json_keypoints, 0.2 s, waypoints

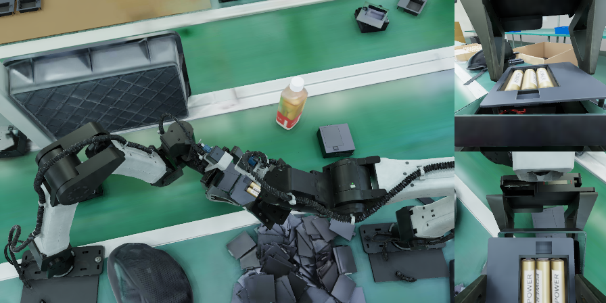R 86 -60 180, 36 51 -78, 80 -60 -1, 80. L 118 -38 132, -60 -80 0, -80 60 -4, 82. Camera -148 7 884, 43 -1 -90, -7 -100 -2
{"right": {"points": [42.8, -121.3, 274.0, 46.2, -30.5, 180.9, 126.7, -90.4, 179.5]}, "left": {"points": [189.5, 58.1, 132.1, 76.6, -7.3, 129.7, 158.6, -68.6, 133.3]}}

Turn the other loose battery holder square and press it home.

{"right": {"points": [57.0, -132.1, 294.0, 42.1, -47.4, 199.0, 126.5, -77.2, 201.4]}, "left": {"points": [189.3, 57.2, 123.7, 85.1, -14.5, 121.8, 149.2, -62.8, 122.2]}}
